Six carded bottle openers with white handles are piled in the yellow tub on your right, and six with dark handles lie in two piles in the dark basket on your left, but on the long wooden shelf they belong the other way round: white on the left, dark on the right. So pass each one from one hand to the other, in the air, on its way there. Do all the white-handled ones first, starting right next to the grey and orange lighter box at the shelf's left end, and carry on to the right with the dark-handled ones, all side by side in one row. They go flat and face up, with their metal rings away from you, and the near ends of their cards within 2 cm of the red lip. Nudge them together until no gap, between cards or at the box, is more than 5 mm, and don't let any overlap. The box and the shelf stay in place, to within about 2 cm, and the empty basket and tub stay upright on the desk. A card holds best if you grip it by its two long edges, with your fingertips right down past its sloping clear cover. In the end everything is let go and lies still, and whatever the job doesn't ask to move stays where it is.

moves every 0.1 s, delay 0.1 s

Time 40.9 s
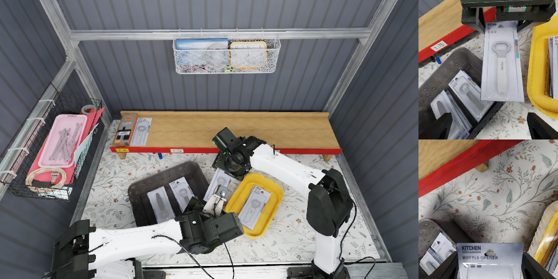C551 R516695367486594532588527462067 L498686328503563578589534469088

R483487508505498505490 L501504507
R484488508505498504490 L499505507
R485488508504498504490 L498505503
R487488507504498504490 L498505500
R488488506504498504490 L497505499
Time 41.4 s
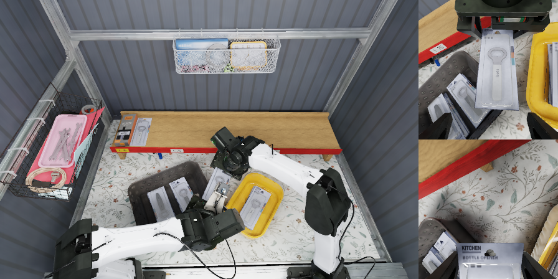C551 R514695368485593533589528463067 L499686331504561579590532471088

R489488505504498504490 L497506499
R489489505504498504490 L496506499
R490490505504498503490 L496505499
R493492504503499503490 L498502499
R496495503
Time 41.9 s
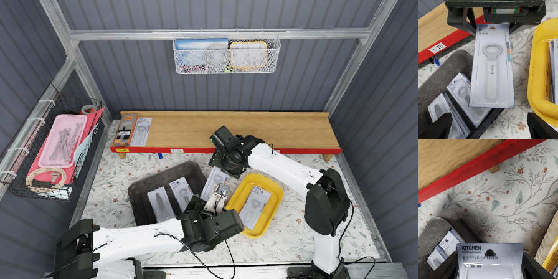C551 R512693369482592535588531465067 L499687330503562579589534470088

R499498501
hold
hold
hold
L500502505500501499500
L501504509
